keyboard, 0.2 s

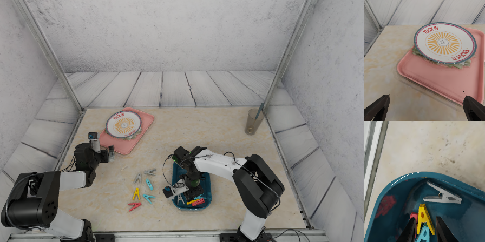R 21 826 318, -16 96 -24, -41 16 90, 29. L -387 786 540, -6 45 89, 100 2 5, 93. Camera 875, 0 74 67, 100 0 0

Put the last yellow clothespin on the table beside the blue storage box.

-
